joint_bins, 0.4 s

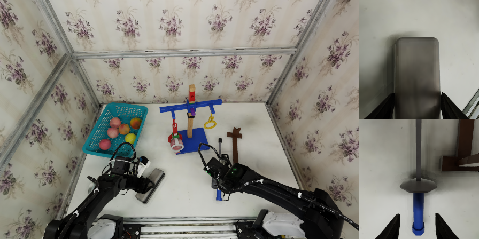R joints 48 74 47 -52 14 56, 187 -157 79, 31 -4 -95, -14 -99 0, 45. L joints -10 63 27 -31 30 9, 201 184 54, 24 -55 -80, -48 -78 39, 61. Camera -113 27 923, 63 0 -78, -2 -100 -1

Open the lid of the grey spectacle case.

128 128 128 128 128 128 125 166 170 143 102 179 166 152
